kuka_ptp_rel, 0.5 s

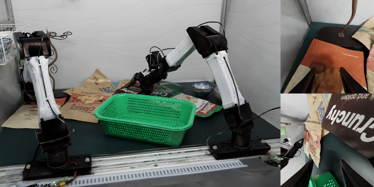R joints 26 122 80 1 -27 49, 460 5 83, 40 69 -60, 1 -66 -75, 63. L joints 20 119 63 19 13 8, 505 454 52, 81 7 -58, 9 -100 2, 56. Camera -674 168 507, 92 -16 -36, -17 -98 0

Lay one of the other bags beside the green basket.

R: PTP_REL {A1 3.17, A2 10.49, A3 16.25, A4 -2.04, A5 -6.75, A6 9.60}
R: GRIP(61.6)
L: PTP_REL {A1 -0.01, A2 -0.05, A3 -0.14, A4 0.08, A5 -0.04, A6 -0.02}
L: GRIP(55.8)
